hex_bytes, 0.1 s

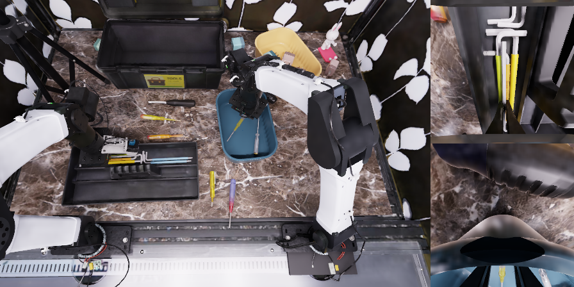R 123 683 388, 7 99 11, 84 0 -54, 33. L -301 671 228, 0 100 0, 5 0 -100, 5. Camera 700, 3 93 38, 100 -3 0

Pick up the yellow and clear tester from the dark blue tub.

800800800800800800A3A800800800800800800CFC
